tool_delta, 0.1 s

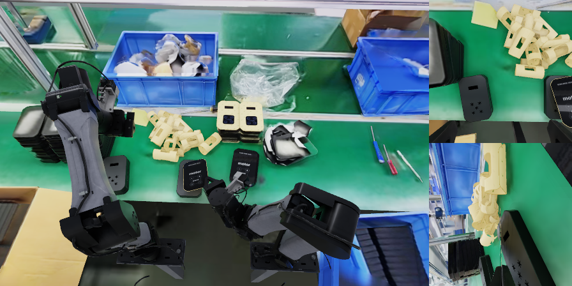R -25 777 361, -39 38 84, 24 92 -30, 1. L -287 567 429, 2 89 45, 100 0 -3, 92. Camera 846, -1 83 55, 100 1 0

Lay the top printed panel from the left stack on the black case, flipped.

R493493501506496508499 L500500500500500500501
